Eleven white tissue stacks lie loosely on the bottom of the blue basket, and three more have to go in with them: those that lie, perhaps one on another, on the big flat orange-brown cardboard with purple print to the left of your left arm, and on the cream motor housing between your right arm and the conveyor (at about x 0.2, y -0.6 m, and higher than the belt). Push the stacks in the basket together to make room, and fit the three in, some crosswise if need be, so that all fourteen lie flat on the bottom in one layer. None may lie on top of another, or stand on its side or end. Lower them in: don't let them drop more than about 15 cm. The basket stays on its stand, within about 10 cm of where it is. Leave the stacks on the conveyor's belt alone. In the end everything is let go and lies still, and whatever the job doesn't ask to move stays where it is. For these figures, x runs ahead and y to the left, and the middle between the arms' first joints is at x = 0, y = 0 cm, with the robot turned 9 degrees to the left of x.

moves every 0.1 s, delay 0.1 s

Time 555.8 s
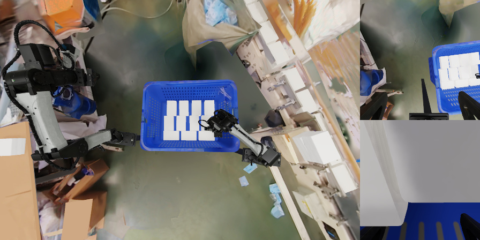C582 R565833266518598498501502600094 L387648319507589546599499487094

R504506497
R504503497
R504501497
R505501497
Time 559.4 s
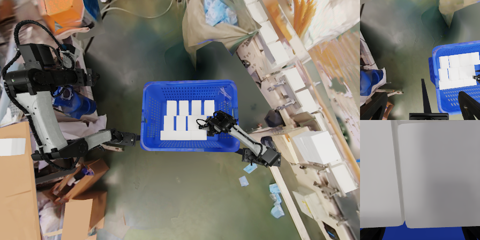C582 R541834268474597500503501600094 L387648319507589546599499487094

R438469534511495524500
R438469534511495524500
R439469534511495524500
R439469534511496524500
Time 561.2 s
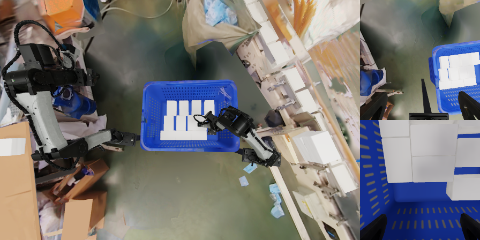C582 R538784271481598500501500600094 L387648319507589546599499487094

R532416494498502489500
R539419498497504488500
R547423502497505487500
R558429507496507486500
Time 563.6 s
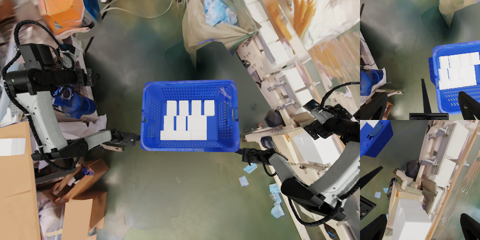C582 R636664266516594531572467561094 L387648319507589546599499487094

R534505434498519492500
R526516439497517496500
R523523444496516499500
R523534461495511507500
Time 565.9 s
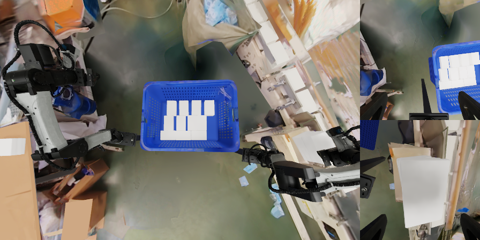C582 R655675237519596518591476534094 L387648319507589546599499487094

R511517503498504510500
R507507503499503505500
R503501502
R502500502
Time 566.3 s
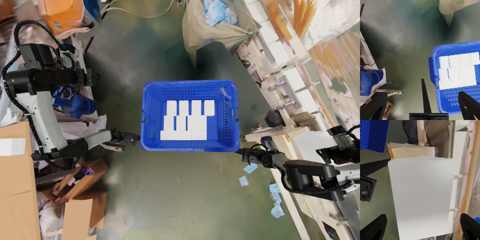C582 R658680237511598516594485532094 L387648319507589546599499487094

R502500502
R501500502
R501499501
R502498501
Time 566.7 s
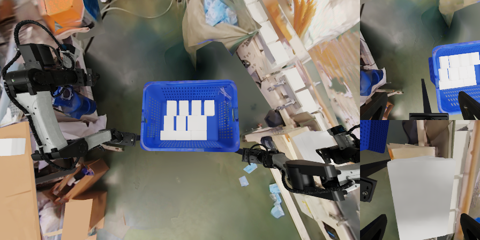C582 R658681237510598516594486531094 L387648319507589546599499487094

R502497500
R501497500
hold
hold
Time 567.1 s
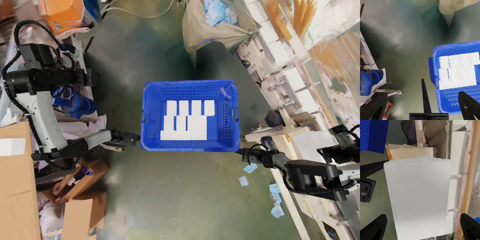C582 R659680238510598516594485530094 L387648319507589546599499487094

R498501499
R498501499
R498501499
R498501499
R498501499
R498501499
R498501499
R498501499
R498500499
hold
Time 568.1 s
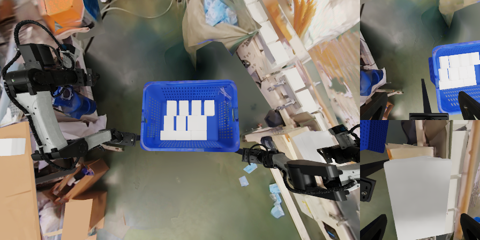C582 R659680238510598516594485530094 L387648319507589546599499487094

hold
hold
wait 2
R501509501499500504500
R502518501498500509500
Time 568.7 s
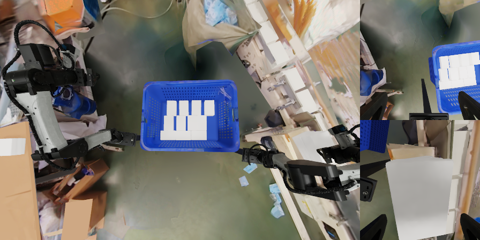C582 R659680238509598515594486530094 L387648319507589546599499487094

R503526502497501513500
R502530502497501514500
R500520501498501509500
R499511501499500504500
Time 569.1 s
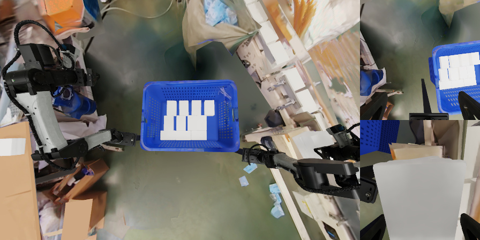C582 R660687238497599513595499530094 L387648319507589546599499487094

R498505501
R498504501
R498504501
R498504501
R498504501
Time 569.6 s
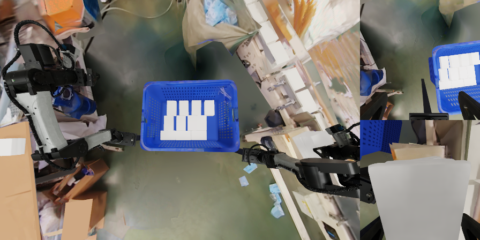C582 R660688238495599512595501530094 L387648319507589546599499487094

R498504500
R500503500
hold
R503500501
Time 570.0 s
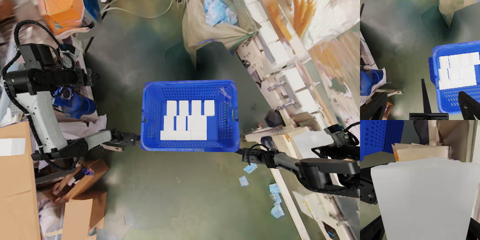C582 R659689238493599512595503530094 L387648319507589546599499487094

R502500501
hold
hold
hold
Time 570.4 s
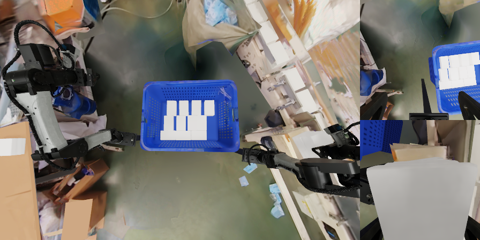C582 R660690238494599512595502530094 L387648319507589546599499487094

hold
R500499500500500500479
R500499500500500500479
R500499500500500500488
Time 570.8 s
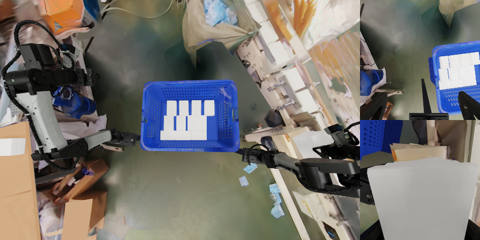C582 R660690238494599512595502530085 L387648319507589546599499487094

R500499500500500500490
R500499500500500500490
R500499500500500500490
R498484499502500492490
R496468499504500484490
R488449501506500474490
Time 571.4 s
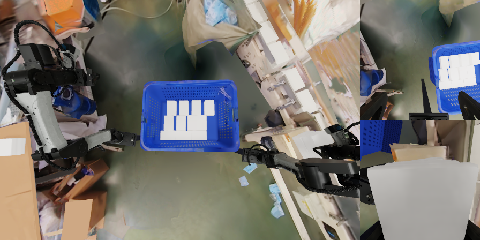C582 R659688238497599512595499530083 L387648319507589546599499487094

R481438504508500469490
R472449523508500480490
R466465540508500493490
R463482552505502507490
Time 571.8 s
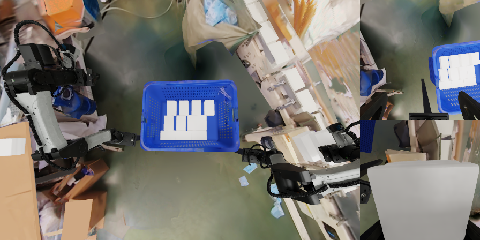C582 R652671243524595521590470532083 L387648319507589546599499487094

R463488552503506511490
R461494549501510512490
R460500545499512512490
R457507543497514510490
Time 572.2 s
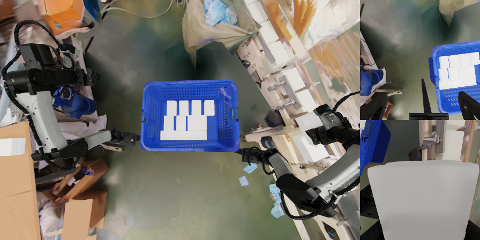C582 R638670261512596524590479538083 L387648319507589546599499487094

R456510543497516508490
R452517544497517506490
R450524544497518505490
R448533543498519503490
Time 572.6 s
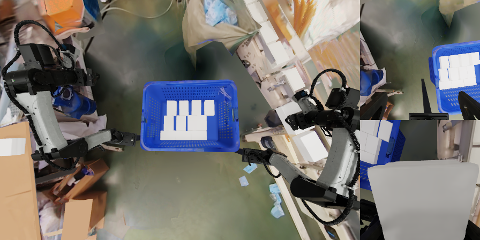C582 R619676274503599515593492536083 L387648319507589546599499487094

R446541542499519502490
R443546536501519501490
R441547533502519501490
R439550524504519500490
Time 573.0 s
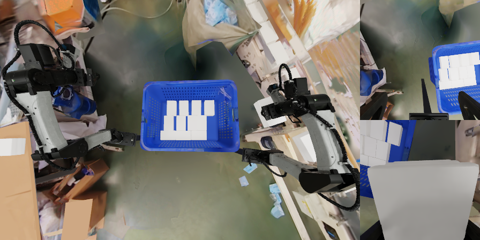C582 R598689283501600507596496529083 L387648319507589546599499487094

R438552517505519500490
R440555506506518499490
R442556500506518499490
R448560493507517500490
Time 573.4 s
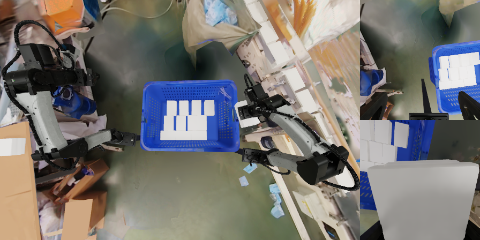C582 R577707282504600505598495520083 L387648319507589546599499487094

R452563489508517500490
R459568485509516500490
R464572485509515501490
R471577488509514502490
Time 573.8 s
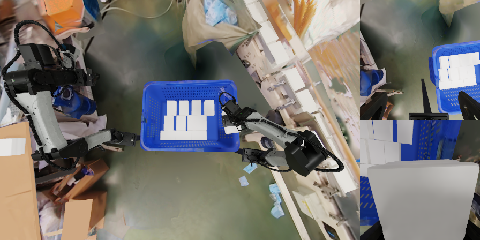C582 R562728272508600505599492511083 L387648319507589546599499487094

R476579491510512503490
R481582497510510503490
R483584501510508504490
R486585508510507505490
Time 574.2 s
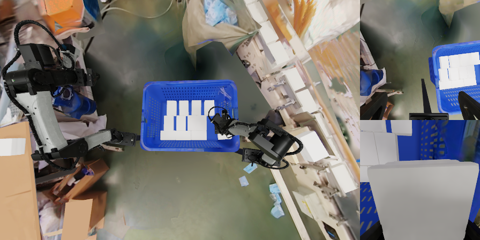C582 R558755263511599505599489504083 L387648319507589546599499487094

R489586512509505506490
R489585515509503506490
R484585520510502507490
R483579521510501507490
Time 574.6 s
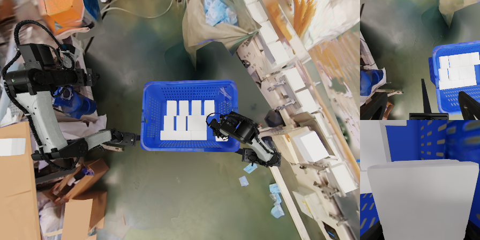C582 R559784260513599505599487499083 L387648319507589546599499487094

R486574519509501506490
R491561515507501504490
R494552513506501502490
R497542511505501501490
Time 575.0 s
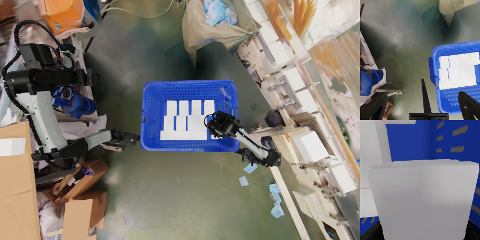C582 R555807263507599509600493499083 L387648319507589546599499487094

R499537509504501500490
R502525507503501499490
R506514504502501498490
R507506503502501498490
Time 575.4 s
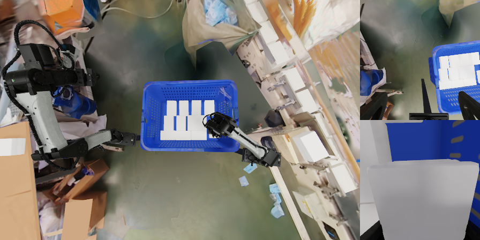C582 R553817265505599511600495498083 L387648319507589546599499487094

R507505503502501498490
R508505503502501498490
R507505503502501498490
R507505502
R505504501
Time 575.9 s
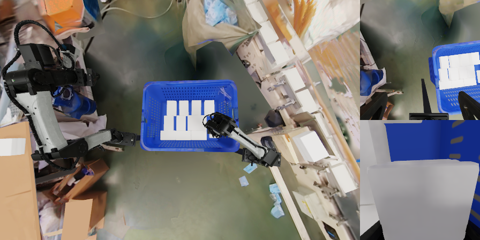C582 R554818265506599511600494498083 L387648319507589546599499487094

R503502501
R500500502
R499500502
hold
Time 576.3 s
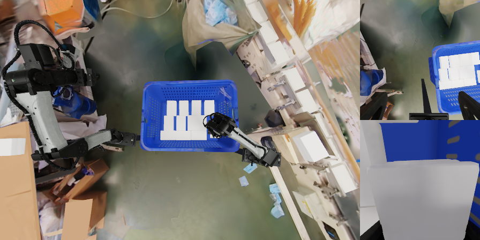C582 R555818265507599512600493498083 L387648319507589546599499487094

hold
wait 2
R499511501
R497522503
R496529503500500501490
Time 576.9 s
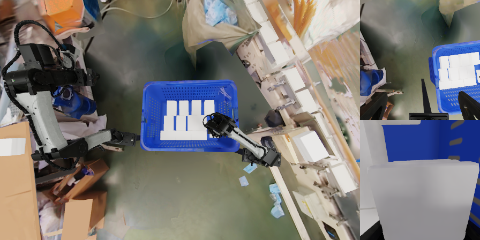C582 R553820266506599513600494498083 L387648319507589546599499487094

R499529501
R503523498
R503518497
R504509496498500499514
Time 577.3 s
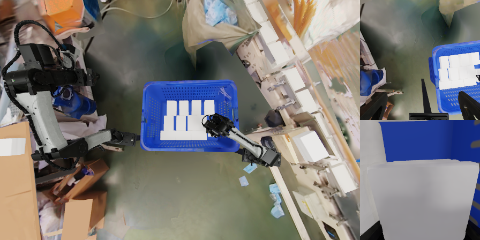C582 R552829267504599515600496498083 L387648319507589546599499487094

R504504496498499499512
R504501496498499498509
R504501496
R504501496497499498500
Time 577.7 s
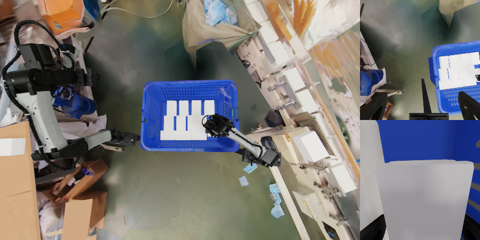C582 R552831268504599515600496498093 L387648319507589546599499487094

R504501496497499498500
R502485497498499498500
R500469498
R498455506497494499500
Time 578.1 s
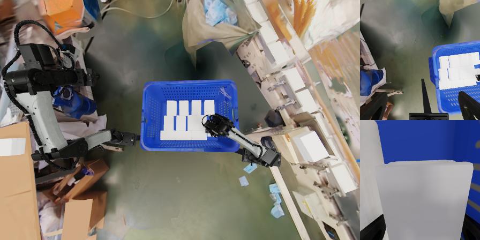C582 R553830267505599514600495497093 L387648319507589546599499487094

R492446517498489500500
R493457527497480500500
R495469532495471499500
R501479530493464497500
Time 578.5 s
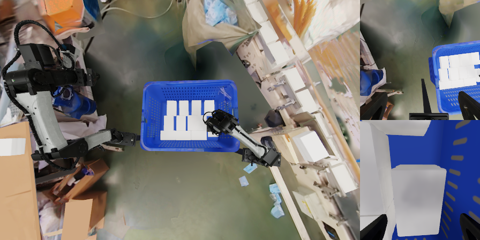C582 R554818272506599513600493506093 L387648319507589546599499487094

R503482527491460496500
R505482530491457495485
R510483531491456494485
R511485530491457494477
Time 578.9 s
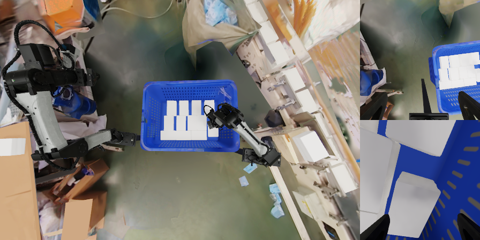C582 R555815281504600508592493538082 L387648319507589546599499487094

R509487531492457495486
R508491530493460495492
R506494529494461496500
R508499525493463495500
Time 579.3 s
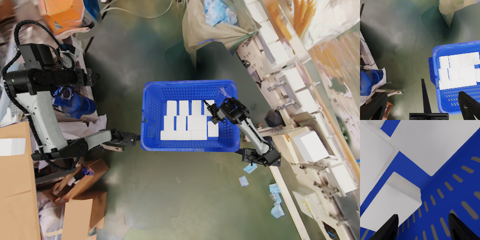C582 R558814291506600504572493569064 L387648319507589546599499487094

R509505519492465495500
R511511512491466494500
R514515507490466494500
R515515506489466494500
